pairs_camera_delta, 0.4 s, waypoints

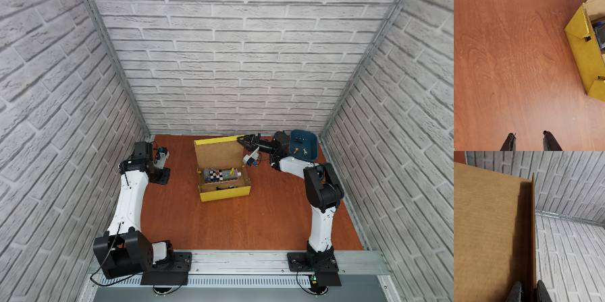R 60 -53 868, -96 -25 9, 4 -46 -89, 14. L -273 115 803, 6 25 97, 99 14 -9, 22. Camera 901, 1 -63 -78

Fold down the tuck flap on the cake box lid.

R: position x=+0 y=-3 z=-4 rotation rx=+1.1 ry=-0.6 rz=-0.4 grip=-1 | L: position x=+0 y=+0 z=-1 rotation rx=+0.0 ry=+0.3 rz=+0.1 grip=-1
